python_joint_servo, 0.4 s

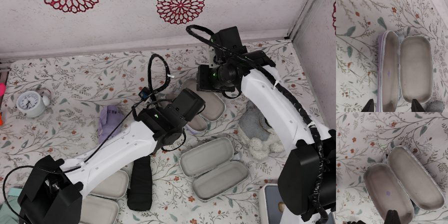R joints 12 111 97 -48 -9 19, 463 -173 175, 44 25 -86, 1 -96 -28, 0. L joints -51 128 106 -33 -23 -86, 405 -89 119, 63 -16 -76, 48 -69 54, 43. Camera 21 -40 833, 48 -3 -88, -8 -100 -1
right.servo_j([0.209, 1.938, 1.698, -0.844, -0.156, 0.325])
right.gripper.move(0.000)
left.servo_j([-0.882, 2.239, 1.848, -0.573, -0.399, -1.504])
left.gripper.move(0.043)

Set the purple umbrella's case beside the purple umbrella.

left.servo_j([-0.869, 2.344, 1.794, -0.409, -0.387, -1.483])
left.gripper.move(0.042)
